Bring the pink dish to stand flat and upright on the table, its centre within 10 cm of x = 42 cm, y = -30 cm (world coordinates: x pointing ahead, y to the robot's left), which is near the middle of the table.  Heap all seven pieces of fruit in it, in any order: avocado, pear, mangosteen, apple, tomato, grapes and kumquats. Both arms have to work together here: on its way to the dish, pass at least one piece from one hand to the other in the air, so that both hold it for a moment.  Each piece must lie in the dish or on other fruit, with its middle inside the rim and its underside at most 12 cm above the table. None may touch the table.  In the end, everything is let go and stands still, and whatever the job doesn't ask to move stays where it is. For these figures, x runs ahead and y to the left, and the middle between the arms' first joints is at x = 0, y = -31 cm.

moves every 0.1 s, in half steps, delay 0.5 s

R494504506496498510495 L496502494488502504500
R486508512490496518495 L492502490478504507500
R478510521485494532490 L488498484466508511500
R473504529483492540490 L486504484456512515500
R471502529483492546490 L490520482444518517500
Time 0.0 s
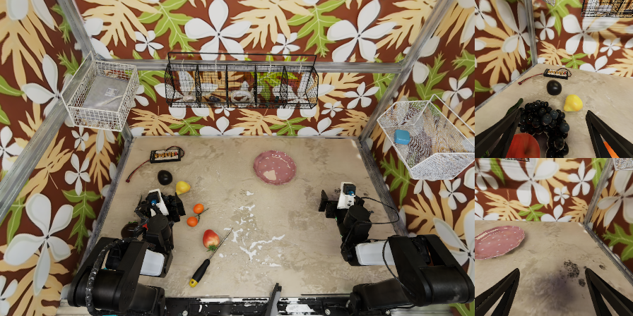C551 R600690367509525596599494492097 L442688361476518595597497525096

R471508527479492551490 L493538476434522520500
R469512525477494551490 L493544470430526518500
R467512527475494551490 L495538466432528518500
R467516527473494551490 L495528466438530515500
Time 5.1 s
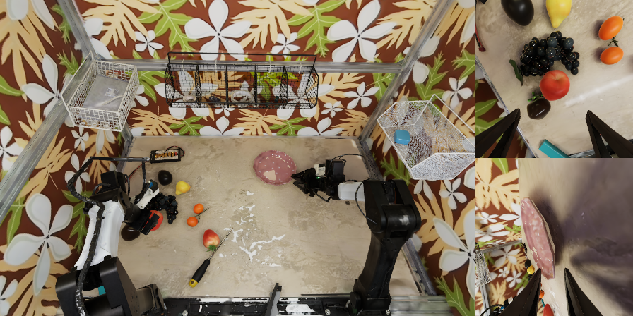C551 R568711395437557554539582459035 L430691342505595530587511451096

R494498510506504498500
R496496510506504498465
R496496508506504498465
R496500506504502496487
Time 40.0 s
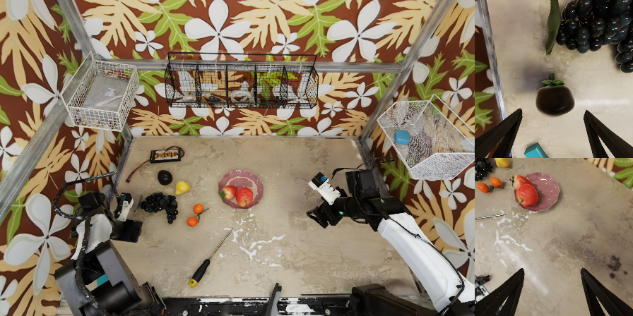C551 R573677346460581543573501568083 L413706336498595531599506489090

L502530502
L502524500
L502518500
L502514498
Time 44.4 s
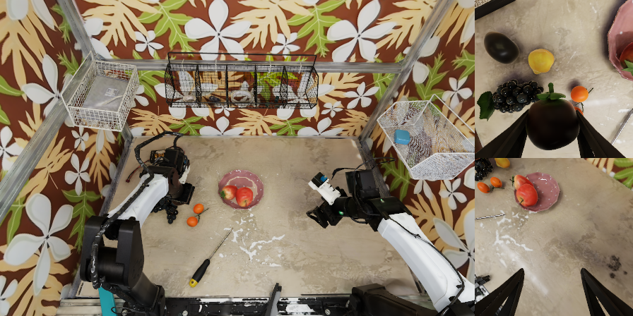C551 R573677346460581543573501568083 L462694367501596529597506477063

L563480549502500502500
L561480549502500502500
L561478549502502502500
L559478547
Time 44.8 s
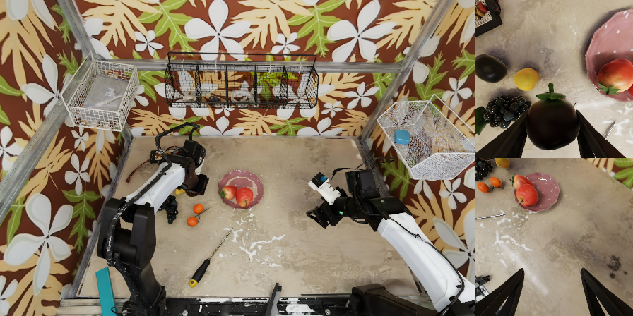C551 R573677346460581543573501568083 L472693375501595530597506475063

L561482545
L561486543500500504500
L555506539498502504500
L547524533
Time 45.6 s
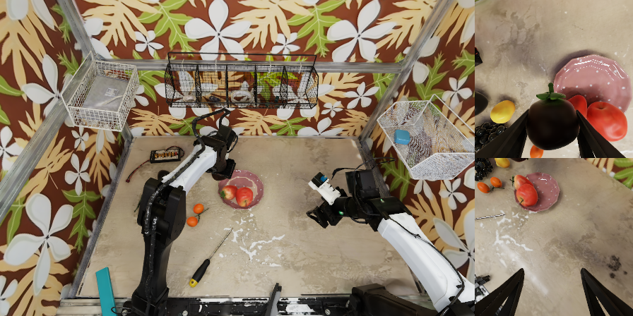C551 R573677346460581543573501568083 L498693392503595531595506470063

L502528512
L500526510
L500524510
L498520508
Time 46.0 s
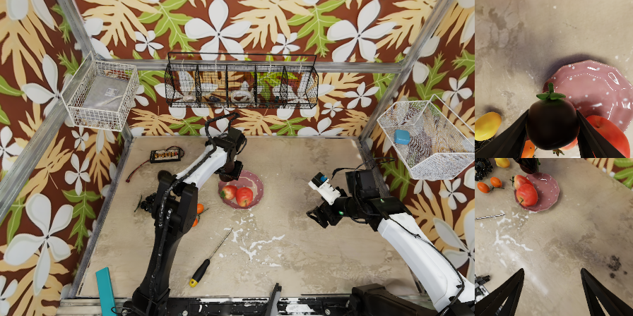C551 R573677346460581543573501568083 L500701393502596528595507470063

L498518508
L498518506
L498518504
L498514504
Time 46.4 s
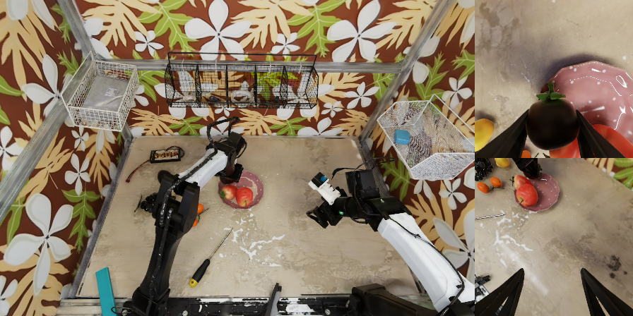C551 R573677346460581543573501568083 L501706393503596529595507470063

L496512504
L494512502
L492512500498500502514
L492512500498500504512
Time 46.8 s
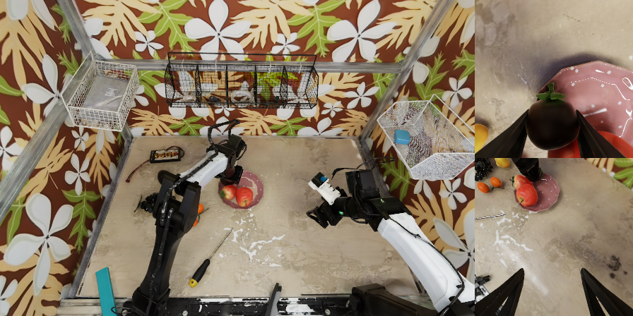C551 R573677346460581543573501568083 L501708394503595530595507470063

L494510502500500504507
L494504502
L494498502
L496496502
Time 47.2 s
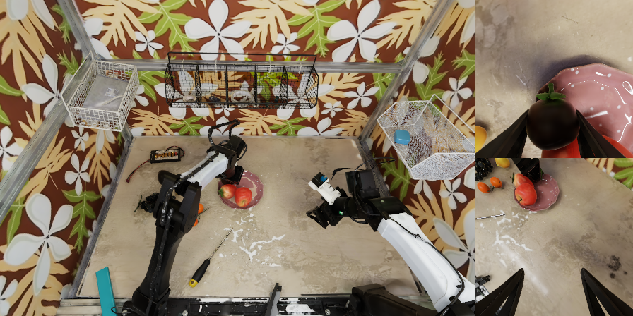C551 R573677346460581543573501568083 L501709394503595531595507470071

L496496502
L498494502
L498494502
L500494502
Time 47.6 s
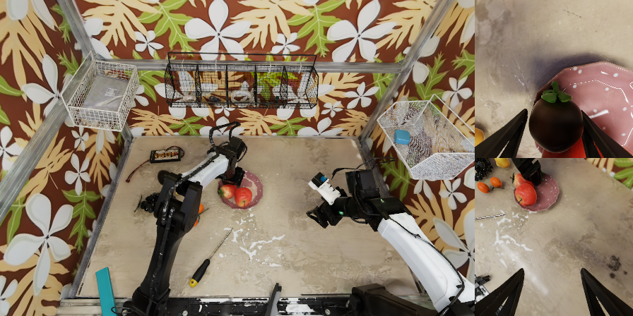C551 R573677346460581543573501568083 L501710394502595530595508470075

L500494502
L500494502
L500494500
L500494500
L500494502
L500496502
L500496500
L500496502
L500496502
L500496502
L500496500
L500496500
L500496500
L500496500
L500496500
L500496502
L500496502
L500496500
L500496500
L500496500
L500496500
L500476498
L500456496
L500416490500498498500
L502378488502496498500
L486374486502486496508
L468390481502478496508
L441440473498472496505
L425478476494468498500
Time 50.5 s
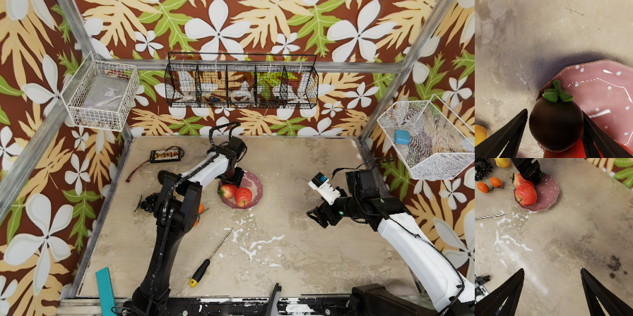C551 R573677346460581543573501568083 L500708393500596530595509470075

L410504482496462498500
L406518488496460496500
L414518492502460494500
L422510500508462492500
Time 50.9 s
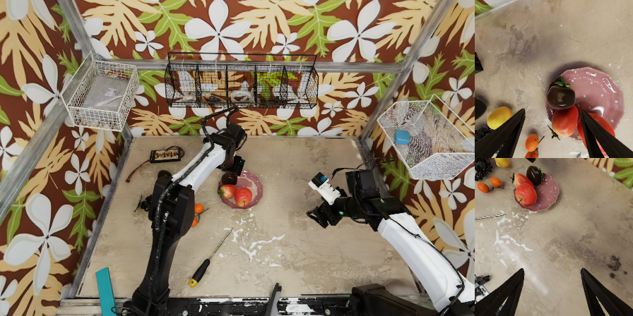C551 R573677346460581543573501568083 L498689393500594535597509476082

L424506504512460492500
L424504506512460492500
L422506508512460492500
L420508506512460494500
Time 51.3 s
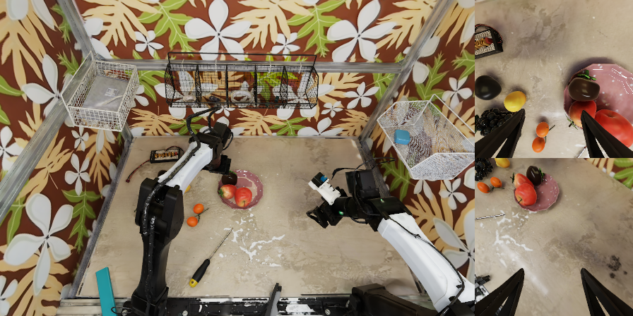C551 R573677346460581543573501568083 L482690390492595531599510494082

L420510504514460494500
L420510504514462494500
L422508506516464492500
L426506508514466492500
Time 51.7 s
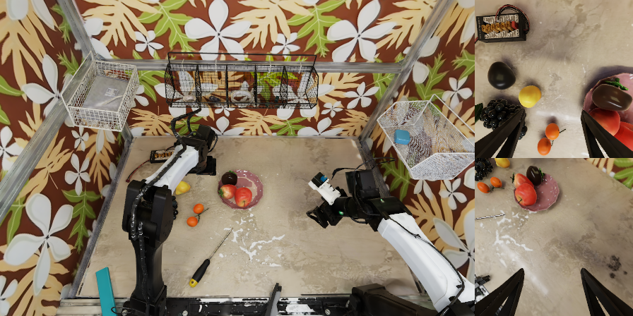C551 R573677346460581543573501568083 L469691390487593533599509513082

L448504507512474494500
L458504507510480494500
L466506505510484494500
L468508503508486494500
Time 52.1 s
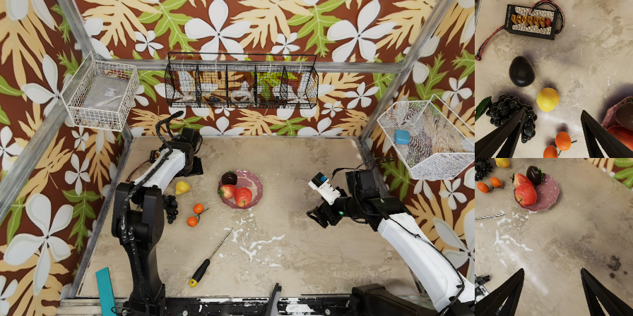C551 R573677346460581543573501568083 L455693389481592534594507532082

L468506503508486494500
L476504503506488494500
L482504502506490496500
L484504502506492496500
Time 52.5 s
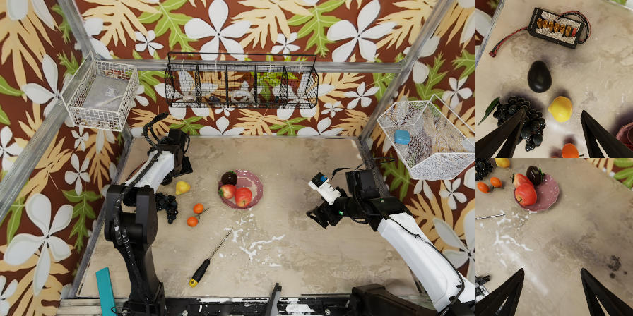C551 R573677346460581543573501568083 L446694389478591536590505543082

L484506500506492496500
L482504500504492496500
L484504500504492496500
L490502502504494496500
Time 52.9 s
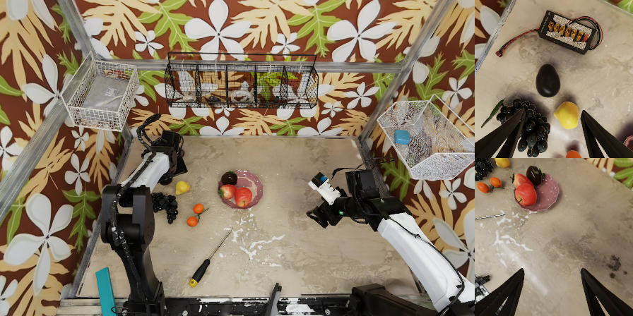C551 R573677346460581543573501568083 L441694390477590537588503548082

L494502502504496496500
L498504502504498496500
L500504500502498496500
L500504500502498496500
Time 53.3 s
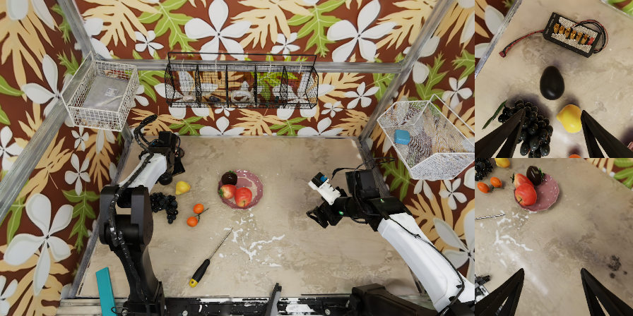C551 R573677346460581543573501568083 L439695389476590537587503550082

hold
hold
hold
hold
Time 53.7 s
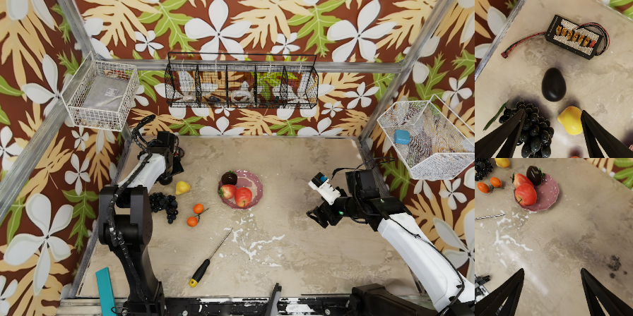C551 R573677346460581543573501568083 L438695390476589537586502551082

L504500502
L504500500
hold
hold
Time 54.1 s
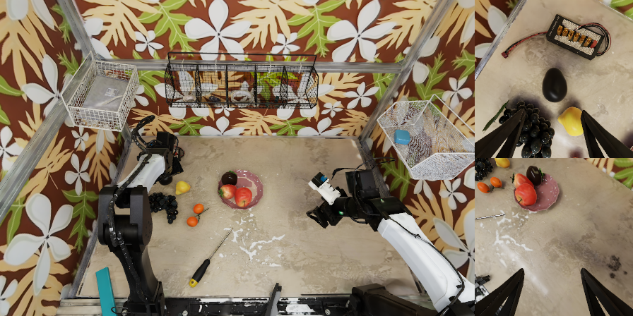C551 R573677346460581543573501568083 L437695389475589538586502552082

hold
hold
hold
L494516506498502502500
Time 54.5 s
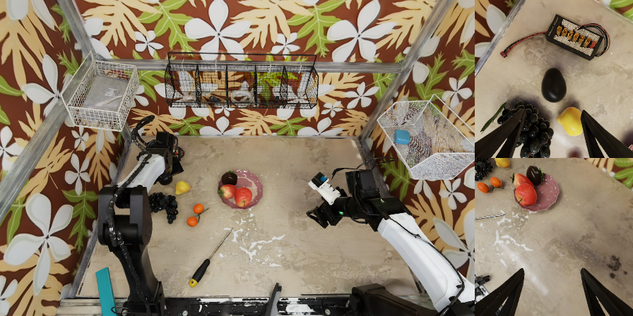C551 R573677346460581543573501568083 L438695390476589538586501552082

L488532514498506502500
L483554522496512506500
L479574527492516508500
L487576522490516508500
L490578520490512506500
L492566520492510504500
L492560520494508502500
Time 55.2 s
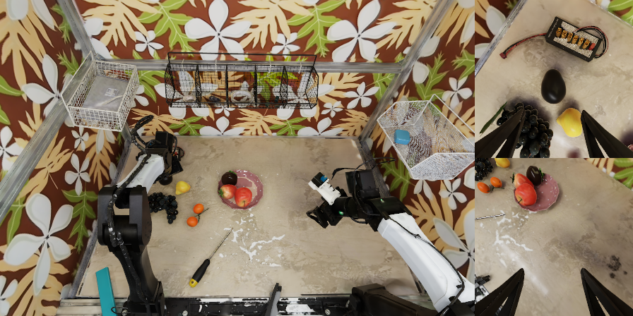C551 R573677346460581543573501568083 L437695391477589540586499551082

L492558518494506502500
L494548516496506502500
L496544514496506502500
L496542512496504502500
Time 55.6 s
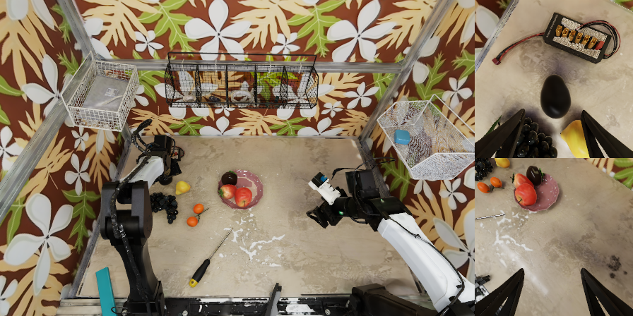C551 R573677346460581543573501568083 L434702394476589539588503547082

L496546510494504502500
L496550510492504502500
L496546508492504502500
L498538506494504502500
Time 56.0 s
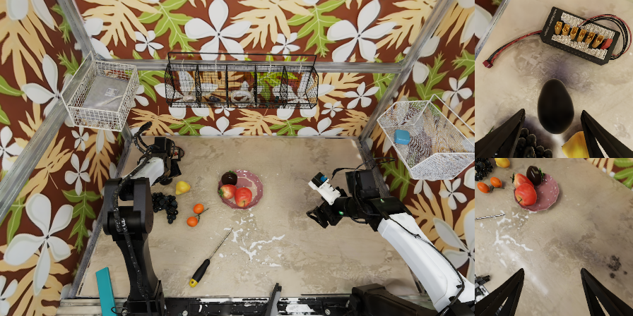C551 R573677346460581543573501568083 L433706396476589540588503547082

L498528508
L498526510496504502495
L498530508494504500495
L498532506494504500490
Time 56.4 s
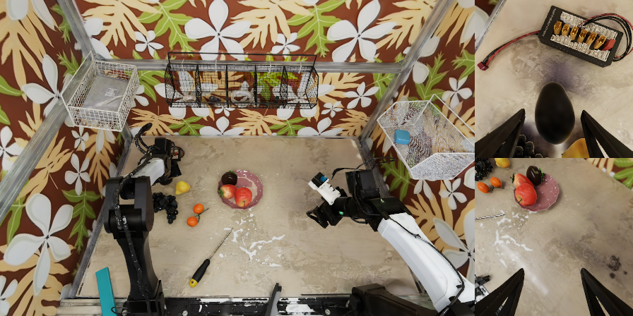C551 R573677346460581543573501568083 L433710396476589539588503547082

L498530506494504502490
L500528508496504502490
L500526508496504502490
L500528506494504502490
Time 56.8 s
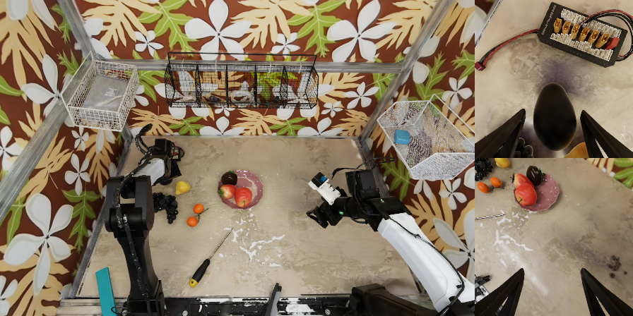C551 R573677346460581543573501568083 L433710397476589540588503547078

L500524504494504502490
L500510506498502502490
L500502504500502500490
L500502502500500500490
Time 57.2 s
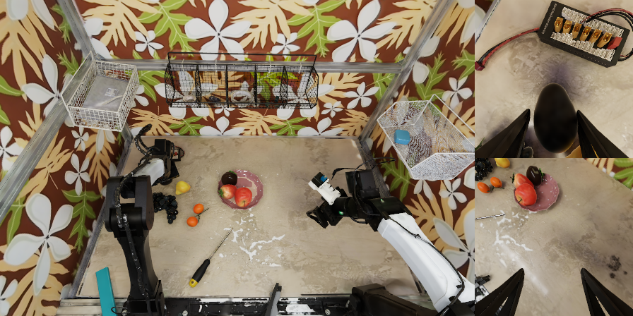C551 R573677346460581543573501568083 L432711397477589540589503546063

L500502502500500500490
L502502502500500500495
L502502500500500500495
L502502500500500500495
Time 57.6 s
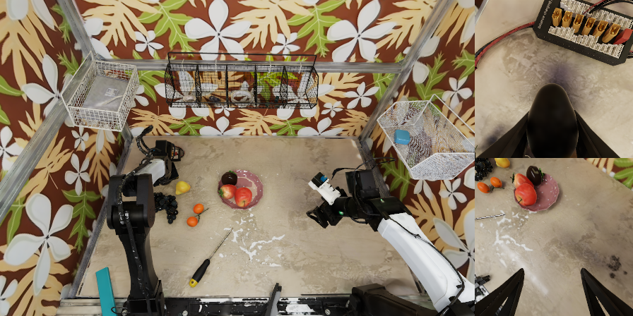C551 R573677346460581543573501568083 L432713397477590538589504545055

L502502500500500500505
L504480496
L506458490
L514420482500502500500
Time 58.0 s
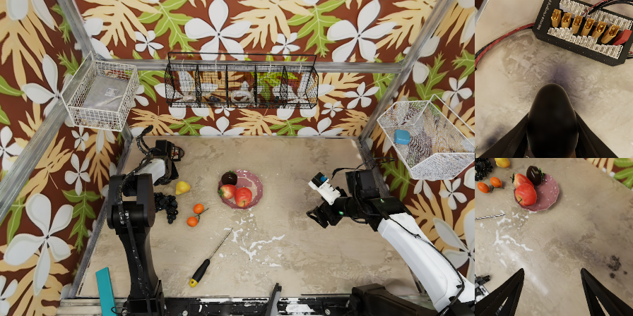C551 R573677346460581543573501568083 L432713398477589538589504545054

L519384474500504500500
L539370475502508500500
L560368481504514500500
L580404480502518498500
L587440472498520498500
L589462470496520498500
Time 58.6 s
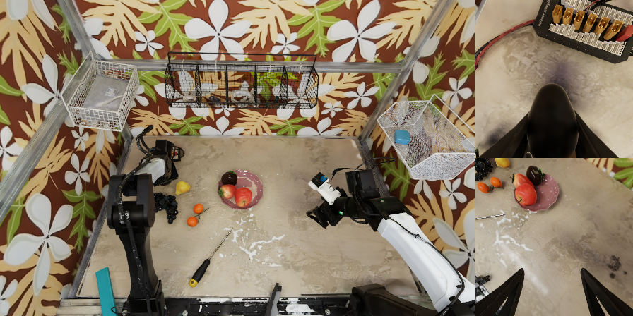C551 R573677346460581543573501568083 L432711396477591535589506545054

L589462474498520498500
L590458478500520498500
L588454482502520496500
L588450486504520496500
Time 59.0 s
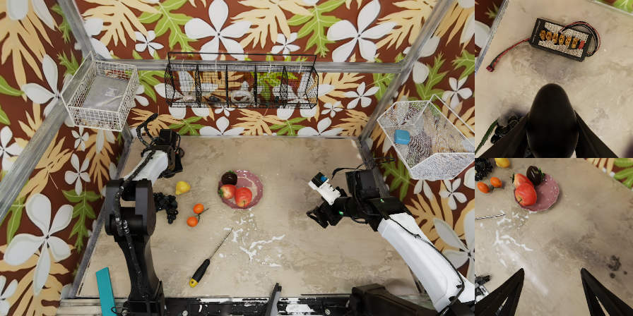C551 R573677346460581543573501568083 L443698395480590538593505537054

L588450488504520496500
L588454486504520496500
L590460486504522496500
L588468484502522498500
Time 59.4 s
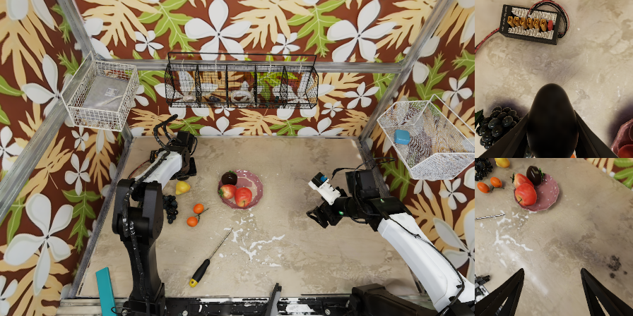C551 R573677346460581543573501568083 L458699393485592536597506524054

L588470484502524498500
L588476486500524498500
L588484484498524500500
L586490484498524500500
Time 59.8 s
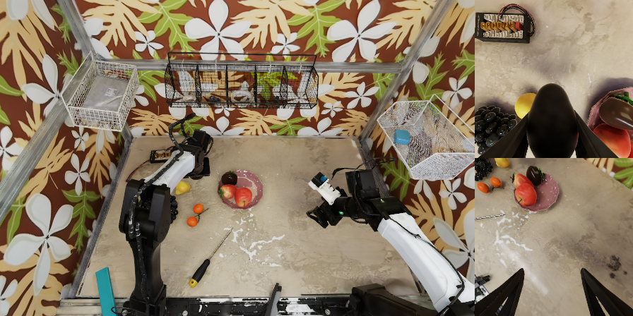C551 R573677346460581543573501568083 L474695392491591540599505511054

L586490482498524500500
L586488482498524500500
L586484484500524500500
L586486484500524500500
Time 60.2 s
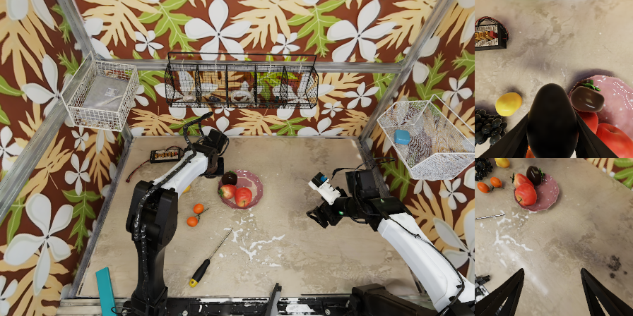C551 R573677346460581543573501568083 L487692392497591542600503500054

L586486482500524502500
L586490484500522502500
L586492484500522502500
L576512482500520502500
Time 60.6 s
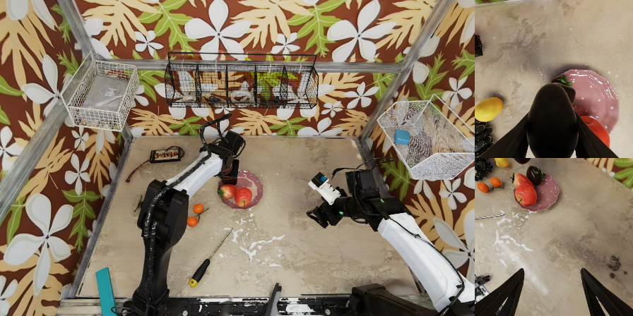C551 R573677346460581543573501568083 L502692391502590543599503488054

L568528484500520502500
L546546487500516500500
L532548495502514498500
L518542500504510498500
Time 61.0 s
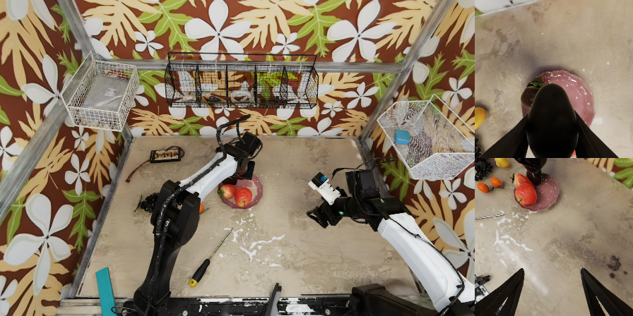C551 R573677346460581543573501568083 L517692390508590543597503475054

L510528498504508498500
L508526498502504498500
L508524496
L506526496
